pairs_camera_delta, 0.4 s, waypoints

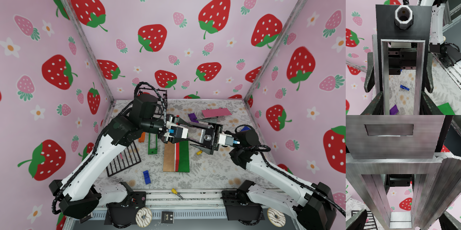R 88 67 535, -94 -22 -25, 21 -98 5, 92. L 56 64 518, 94 21 25, -21 98 -5, 46. Camera 878, 0 -62 -78

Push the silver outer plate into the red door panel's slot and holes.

R: position x=+0 y=-1 z=+0 rotation rx=+0.0 ry=+0.1 rz=+0.1 grip=-40 | L: grip=-46
